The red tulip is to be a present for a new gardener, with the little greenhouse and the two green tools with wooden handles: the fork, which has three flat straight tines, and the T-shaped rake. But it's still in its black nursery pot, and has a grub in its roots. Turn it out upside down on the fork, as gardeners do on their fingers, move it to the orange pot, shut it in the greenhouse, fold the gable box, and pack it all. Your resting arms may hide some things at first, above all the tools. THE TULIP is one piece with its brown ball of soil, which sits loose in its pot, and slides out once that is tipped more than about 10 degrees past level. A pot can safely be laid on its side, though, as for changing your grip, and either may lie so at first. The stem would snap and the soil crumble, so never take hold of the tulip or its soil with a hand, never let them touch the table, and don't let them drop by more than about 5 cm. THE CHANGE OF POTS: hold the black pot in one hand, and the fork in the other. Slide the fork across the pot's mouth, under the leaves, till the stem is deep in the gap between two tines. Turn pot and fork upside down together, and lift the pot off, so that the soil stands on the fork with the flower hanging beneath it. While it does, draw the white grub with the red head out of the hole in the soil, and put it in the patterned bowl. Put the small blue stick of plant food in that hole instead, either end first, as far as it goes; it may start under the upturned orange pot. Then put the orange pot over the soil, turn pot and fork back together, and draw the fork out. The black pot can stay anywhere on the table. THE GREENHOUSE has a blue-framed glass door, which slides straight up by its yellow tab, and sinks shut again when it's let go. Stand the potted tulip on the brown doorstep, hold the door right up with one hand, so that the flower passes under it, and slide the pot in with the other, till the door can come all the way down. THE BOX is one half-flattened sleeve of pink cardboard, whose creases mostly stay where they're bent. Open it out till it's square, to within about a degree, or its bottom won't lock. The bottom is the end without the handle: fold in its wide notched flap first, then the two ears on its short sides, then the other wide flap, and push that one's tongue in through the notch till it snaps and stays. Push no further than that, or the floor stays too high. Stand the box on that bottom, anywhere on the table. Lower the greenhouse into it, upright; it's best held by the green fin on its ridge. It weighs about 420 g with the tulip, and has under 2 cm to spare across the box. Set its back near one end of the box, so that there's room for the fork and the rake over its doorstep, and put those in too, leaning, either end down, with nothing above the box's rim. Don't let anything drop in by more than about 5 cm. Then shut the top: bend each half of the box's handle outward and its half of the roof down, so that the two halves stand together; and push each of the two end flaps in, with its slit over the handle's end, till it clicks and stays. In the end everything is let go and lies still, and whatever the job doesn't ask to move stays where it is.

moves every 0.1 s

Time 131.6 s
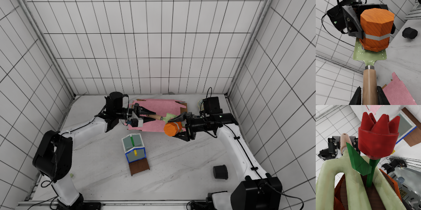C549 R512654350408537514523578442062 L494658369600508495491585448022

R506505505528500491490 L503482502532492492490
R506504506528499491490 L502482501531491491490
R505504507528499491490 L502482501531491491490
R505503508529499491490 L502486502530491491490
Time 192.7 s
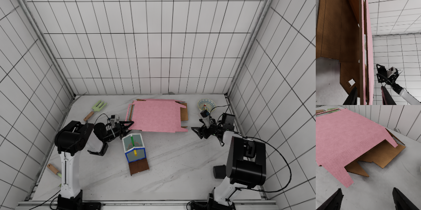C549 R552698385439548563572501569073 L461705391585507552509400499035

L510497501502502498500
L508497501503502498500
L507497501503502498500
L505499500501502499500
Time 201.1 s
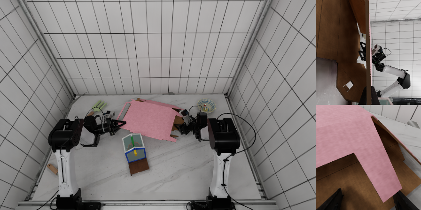C549 R531722407440546565573501568073 L449705393595506530506400498003

R500509503
R500510502
R500513500
R500516499
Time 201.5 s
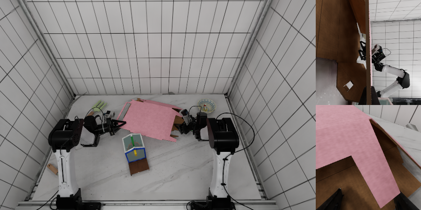C549 R531722408439544566573500568073 L449705393595506530506400499003

R501517499498502498500
R501519497497502498500
R502520496497502498500
R502520494496501498500
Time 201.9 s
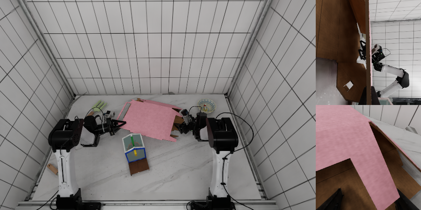C549 R531722409438541567573499568073 L449705393595506530506400499003

R502519493495500498500
R502519492495501498500
R503520493495501497500
R503520492495501497500
R503520492495501497500
R503520492495501497500
R503520492495501497500
R503520492495501497500
R503519492494501497500
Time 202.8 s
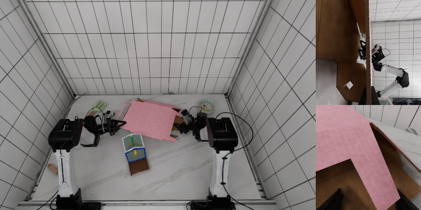C549 R530722409437540567572499569073 L449705393595506530506400499003

R502519492494501497500
R502519492494501498500
R502519492494501498500
R502519492494501498500
R502519492494501498500
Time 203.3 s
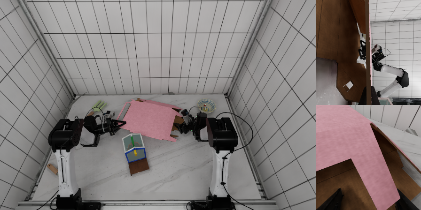C549 R530722409437540567572498569073 L449705393595506530506400499003

R502519492493502497500
R502518492493502497500 L501498501
R502518492493502497500 L501496503
R502518493493502497500 L502492507
R502517493493502497500 L503489510
R502516493494502497500 L505485515500501499498
R502516494494502498500 L506481519
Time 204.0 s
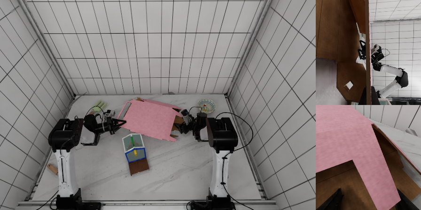C549 R531722410437540567572498569073 L449703395596505528506400499003

R502515494494502498500 L506480522500499498498
R502515493493501498500 L505481524500498498498
R501516493493501498500 L505483526500497498498
R501515493493501498500 L505485528500496498498
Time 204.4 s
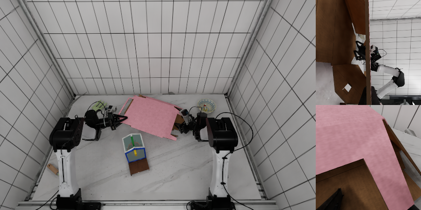C549 R531722410437540567572497569073 L451699399597504525504400499003

R501515493493501498500 L505488529500495498498
R501515493493501498500 L505490530500495498498
R501515492493501498500 L505491531500494498498
R501516492493501498500 L505492532500494498498
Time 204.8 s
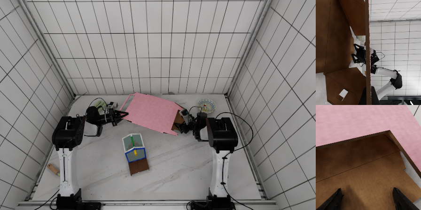C549 R531722410438540567572497569073 L452697405597502525503400499003

R500516492493501498500 L505492531500493498498
R500516492493501498500 L505493530500493498498
R500515492493501498500 L505494527500493499498
R500516492493501498500 L505496525500493499498
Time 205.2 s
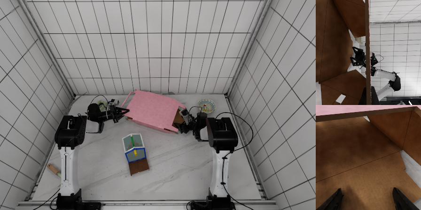C549 R531722410438540567572497569073 L454696409597501524502400500003

R501516492493501498500 L505497524500493499498
R501515492493501498500 L505498523500493499498
R500516492493501498500 L505498522500493499498
R500516492493501498500 L505498521500493498498
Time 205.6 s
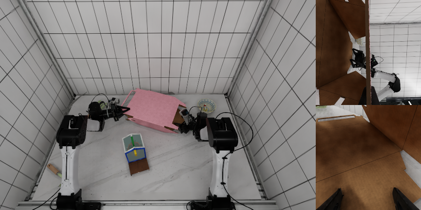C549 R531722410438540567572497569073 L454696412597501524501400500003

R500516492493501498500 L505498521500493498498
R500515492493501498500 L505498519500493499498
R500515492493501498500 L504497516501493499498
R500515492493501498500 L504497514501493499498
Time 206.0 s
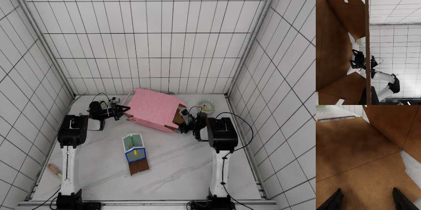C549 R531722410438540567573497569073 L454696414597501524501400501003

R500515492493501498500 L504497514501493499498
R500515492493501498500 L504497514501493499498
R500515492493501499500 L504497514501493499498
R500515492493501498500 L504497514501493499498
R500515492493501498500 L504497513501493499498
R500515492493501499500 L503498511501493499498
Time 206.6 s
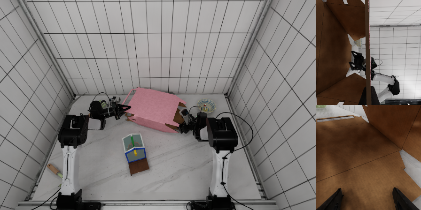C549 R531722410438540567573497569073 L455695415597500526500400501003

R500515492493501499500 L501499509501494500498
R500515491493501499500 L500500507501495500498
R500515491493501499500 L500500506501496500498
R500515491493501499500 L500500505501496500498
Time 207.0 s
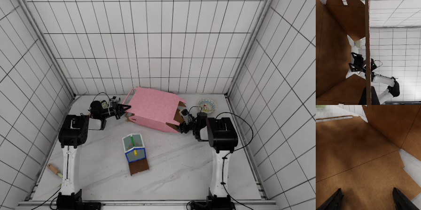C549 R531722410438540568573497569073 L455695416596500527500400501003

R500515491493501499500 L500500505501496500498
R500515491493501499500 L499500505501496500498
R500515492493501499500 L499500505501496500498
R500515492493501499500 L499500505501496500498
R500515492493501499500 L499500505501496500498
R500515491493501499500 L499500505501496500498
R500515492493501499500 L499501505501497500498
R500515492493501499500 L499501504
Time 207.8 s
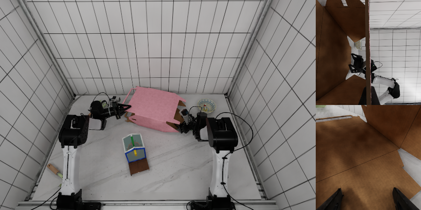C549 R531722410438540568573497569073 L456695417596500529500400501003

R500515491493501499500 L499501503
R500515491493501499500 L499501502
R500515491493501499500 L499501502
R500515491493501499500 L499501502
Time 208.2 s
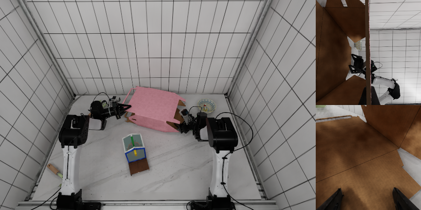C549 R531722410438540568573497569073 L456695417596500529500400501003

R500515491493501499500
R500515491493501499500
R500515491493501499500
R500515491493501499500
R500515491493501499500
R500515491493501499500 L500500503
R500515491493501499500 L500500505
R500515491493501499500 L501500506
R500515491493501499500 L501500506
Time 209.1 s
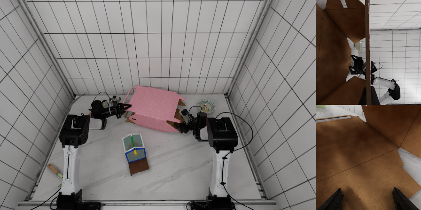C549 R531722410438540568573496569073 L456695418596500530500400500003

R500515491493501499500 L500501504
R500515491493501499500 L500501502
R500515491493501499500
R500515491493501499500
R500515491493501499500
R500515491493501499500
R500515491493501499500
R500515491493501499500
R500515491493501499500
R500515491493501499500
R500515491493501499500
R500515491493501499500
R500515491493501499500
R500515491493501499500 L499500499
R500515491493501499500
R500515491493501499500 L499500498
R500515491493501499500 L499500498
R500515491493501499500 L498500498
R500515491493501499500 L499501498
R500515491493501499500 L499501498
R500515491493501499500 L499500498
R500515491493501499500 L498500498
R500515491493501499500 L499500498
R500515491493501499500 L498501498
R500515491493501499500 L498501498
R500515491493501499500 L499501498
R500515491493501499500 L499500498
R500515491493501499500 L498501498
R500515491493501499500 L498500498
R500515491493501499500 L499500498
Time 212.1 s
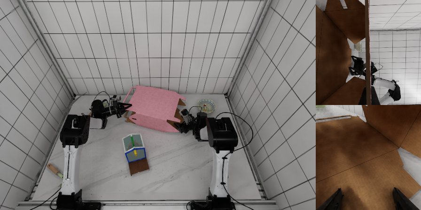C549 R531722410438540568573496569073 L456695419595500530500400500003

R500515491493501499500 L498500497
R500515491493501499500 L498500497
R500515491493501499500 L498500496
R500515491493501499500 L498501496
R500515491493501499500 L498501496
R500515491493501499500 L498501495
R500515491493501499500 L498501496
R500515491493501499500 L498501495
R500515491493501499500 L498501495
R500515491493501499500 L498501495
R500515491493501499500 L498501495
R500515491493501499500 L498500495
R500515491493501499500 L499501495
R500516491493501499500 L500501496
R500516491493501499500 L500501496
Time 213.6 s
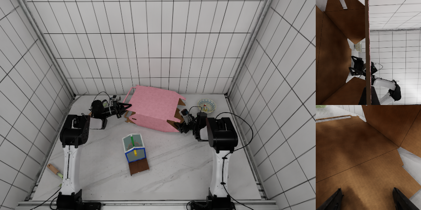C549 R531722410438540568573496569073 L456695419595499530500400499003

R501516491493501499500 L499501496
R500516491493501499500 L499501496
R500516491493501499500 L500501496
R500516491493501499500 L500501496
R500516491493501499500 L500501496
R500515491493501499500 L500501496
R500516491493501499500 L500501496
R501516491493501499500 L500501497
R501516491493501499500 L500501497
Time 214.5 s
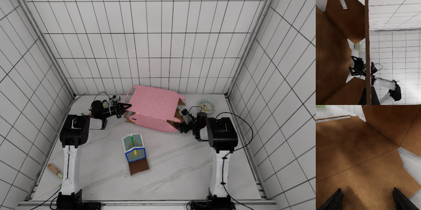C549 R531722410438540568573496569073 L456695419595499531500400499003

R500516491493501499500 L500501498
R501516491493501499500 L500501497
R501516491493501499500 L500501497
R501516491493501499500 L500501497
R500516491493501499500 L500501496
R500516491493501499500 L500501495
R500516491493501499500 L500501495
R501516491493501499500 L501501496
R501516491492501499500 L501501496
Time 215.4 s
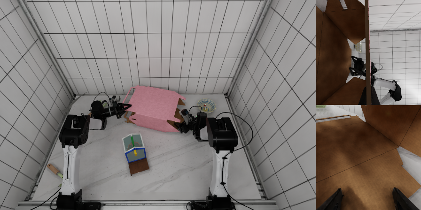C549 R531722410438540568573496569073 L456695418595499531500400498003

R501516491492501499500 L501501496
R501516491492501499500 L501501496
R501516491492501499500 L501501496
R501516491493501499500 L501501496
R501516491493501499500 L501501497
R501516491492501499500 L501501497
R501516491492501499500 L501501497
R501516491492501499500 L501501497
R501516491492501499500 L501501497
R501516491492501499500 L501501497
R501516491492501499500 L501501497
R500513491493501499500 L501501497
R500510492494500499500 L501501497
R500502494496500500500 L501501497
R499494496499500500500 L501501497
R499485499501499500500 L501501497
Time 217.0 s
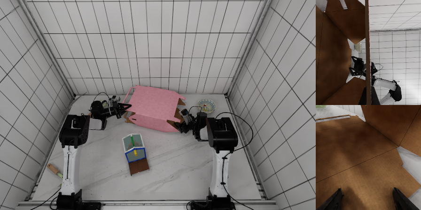C549 R531722410438540568573496569073 L456695418595499532500400498003

R498476501504499500500 L501501497
R497469503506498501500 L501501497
R497463506509498501500 L501501498
R497462507510498502500 L501501498
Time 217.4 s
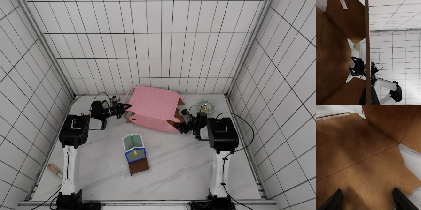C549 R531722410439543567573498568073 L456695418595499532500400498003

R497460509511498502500 L501501498
R497460509512498502500 L501501498
R497460510512498502500 L501501498
R497460510513498502500 L501501498
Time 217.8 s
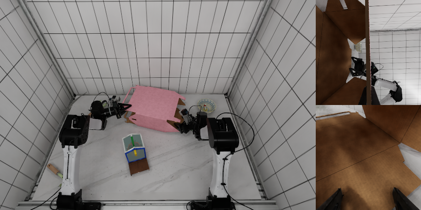C549 R531722409439543566573498568074 L456695418595499532500400498003

R497460510513498502500 L500501498
R497459510513498502500 L500501498
R496459510513498502500 L500501498
R497460510513498502500 L501501498
R497460510513498502500 L501501498
R497460510513498502500 L501501498
R497459510513498502500 L501501498
R497460510513498502500 L501501498
R497461510512498502500 L501501498
R497464510512498502500 L501501498
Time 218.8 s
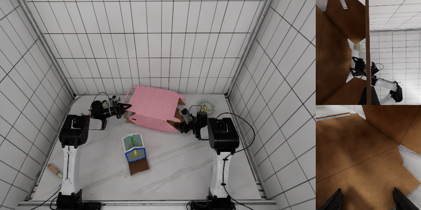C549 R531721409439543566573498569074 L456695418595500531500400498003

R497464509511498502500 L501501498
R497463510512498502500
R497463510512499503500
R497463510512499503500
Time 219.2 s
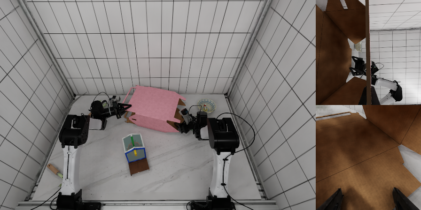C549 R531721409439544566573498569074 L456695418595500531500400498003

R497463510512499503500
R497463511512499503500
R497462512513499503500
R497462512513499503500
R500500500500500500500
hold
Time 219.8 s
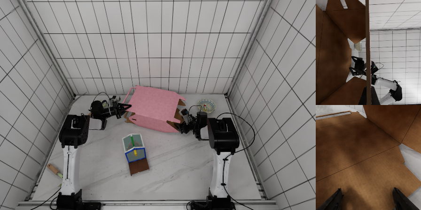C549 R531722409439545566573498568074 L456695418595500530500400499003

R500498501
R499496502
R499496502
R499496502
R499492503503500501500
R499489504504499501500
R498481507507499502500
R497473509510499502500
R497466511512499503500
R496459514515498503500
R496457514515498504500
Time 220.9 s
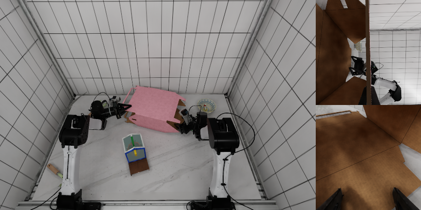C549 R531722409439545566573499568074 L456695418595500530500400500003

R496455515516498504500
R496455515516498504500
R496456514515498504500
R496457513515498503500
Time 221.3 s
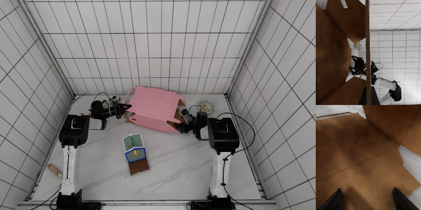C549 R531722409439544566573498568074 L456695418595500530500400500003

R496458513514498503500
R496458513514498503500
R496458513514498504500
R496458513514498504500
R496458513514498504500
R496458513514498503500
R496458513514498503500
R496460512514498503500
R496466511512498503500
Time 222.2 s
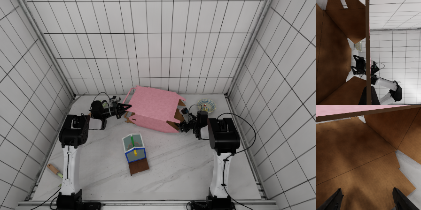C549 R531719410439542568573496568074 L456695417595500530500400500003

R496469510511498503500
R496469510511498503500
R496469510511498503500
R496469510511498503500
R496470509510498503500
R496470509510498503500
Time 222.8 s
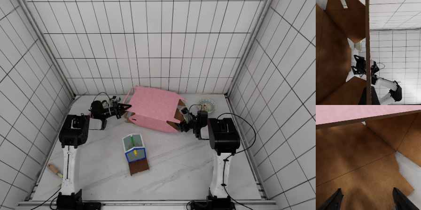C549 R531718410439541568573495568074 L456695417595500530500400500003

R496472509509498503500
R496475508509498503500
R497476508508499503500
R497477508508499503500
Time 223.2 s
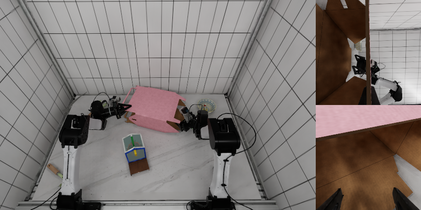C549 R531717410439539568573494569074 L456695417595500530500400500003

R497478508507499502500
R497478507507499502500
R497478507507499502500
R497478507507499502500
R497478507507499502500
R497478507507499502500
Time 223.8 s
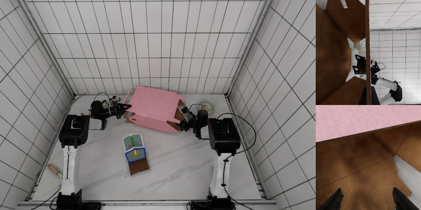C549 R531716411438538569573494569074 L456695417595500530500400500003

R497480507507499502500
R498485506505499502500
R499492504503499501500
R499495502
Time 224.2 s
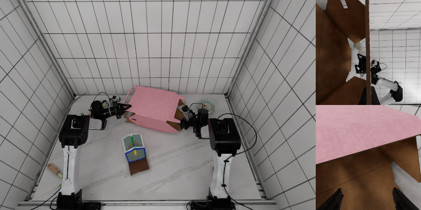C549 R530712412438535570572492569074 L456695417595500530500400499003

R500496502
R500496502
R500496502
R500496502
R500496502
R500496503
R500497502
R500498502
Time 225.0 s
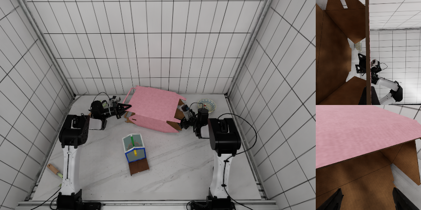C549 R530711412437534570572491569074 L456695417595500530500400499003

hold
hold
R507500501497502498490
R514501501494504495490
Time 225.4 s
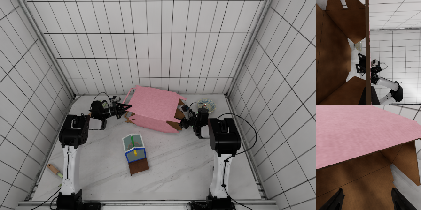C549 R530711412437534570572492569067 L456695417595500530500400499003

R520497499488504492465
R524494496484503489471
R527492492479504485460
R527496486474503483474
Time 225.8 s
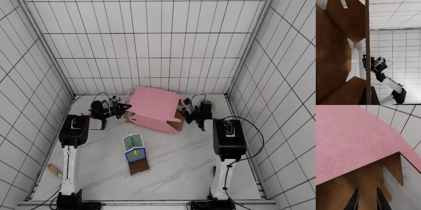C549 R534701415441544568572491569017 L456695417595500530500400499003

R516498475470502481476
R506498466468501479489
R501493459468500478500
R496486456469500478500
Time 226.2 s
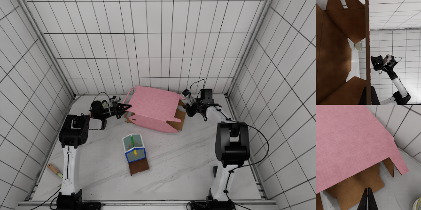C549 R535689412450564558572493569000 L456695417595500530500400499003

R493493458468500477500
R493504461467502476500
R489524468466502475500
R486547474464503474500
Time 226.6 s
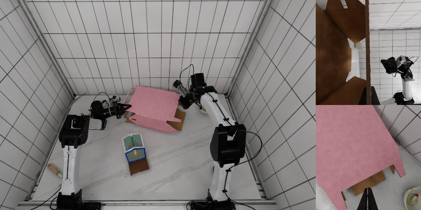C549 R527676409461579547569491572000 L456695417595500530500400499003

R490565477465504477500
R496567478469504479500
R506559479478505485500
R511548484486504489500
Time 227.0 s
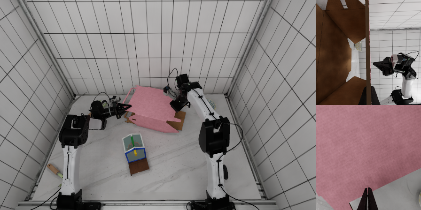C549 R521689407473592530569497572000 L456695417595500530500400499003

R508543486491503494500
R503541490494501498500
R501536495499501502500
R500533498502501504500
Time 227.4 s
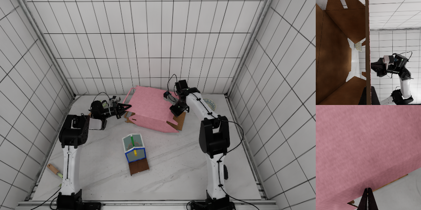C549 R521698406474592529570498571000 L456695417595500530500400499003

R499531499503501506500
R498532501503501507500
R495527501503500507500
R493520501503499506500
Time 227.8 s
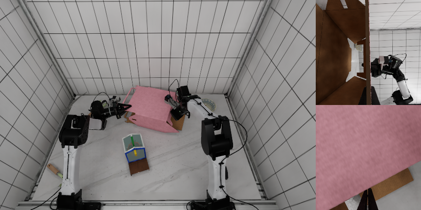C549 R521705406469589534571498570000 L456695417595500530500400499003

R490512501503499506500
R489506501503499506500
R490504499502498505500
R490503498502498505500
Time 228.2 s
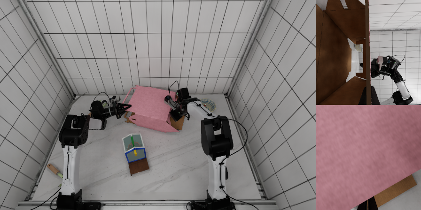C549 R520706408467586538572497569000 L456695418595500531500400499003

R489497501502498505500
R488491503503497505500
R489491503503497504500
R490492502503497504500
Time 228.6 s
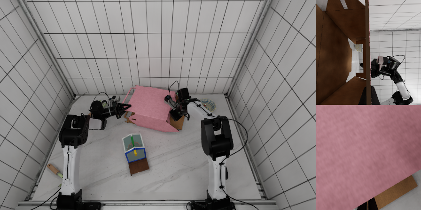C549 R519706409465585539572497569000 L455695418595500531500400499003

R490492502502497503500
R490493502502497503500
R491493501502497503500
R491494501502497503500
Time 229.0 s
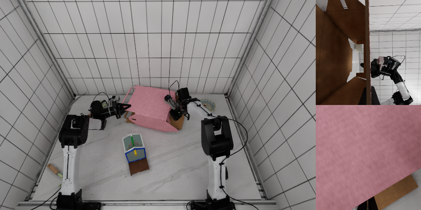C549 R519705409465585540572497569000 L455695418595500531500400499003

R491495500502497503500
R491494500502497503500
R491495500502497503500
R491495500502497503500
R491495500502497503500
R491495500502498503500
R491495500502497503500
R492495500501498502500
R492495500501498502500
R492495500501498502500
R492495500501498502500
R492495500501498502500
R492495500501498502500
R492495500501498502500
